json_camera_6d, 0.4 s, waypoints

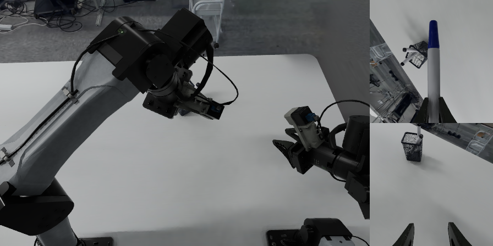R 250 38 575, -44 -29 85, 79 -58 21, 45. L -25 -57 523, 10 10 99, -41 91 -5, 14. Camera 698, 0 -49 -87
{"right": {"position": [0.250, 0.038, 0.575], "rotation": [-0.432, -0.758, -0.488, 0.786, -0.582, 0.208], "gripper": 0.045}, "left": {"position": [-0.025, -0.057, 0.523], "rotation": [0.909, 0.396, -0.134, -0.405, 0.913, -0.054], "gripper": 0.014}}

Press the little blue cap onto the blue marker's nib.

{"right": {"position": [0.237, 0.042, 0.578], "rotation": [-0.377, -0.768, -0.518, 0.742, -0.585, 0.328], "gripper": 0.045}, "left": {"position": [-0.031, -0.094, 0.568], "rotation": [0.786, 0.592, 0.176, -0.606, 0.795, 0.031], "gripper": 0.000}}
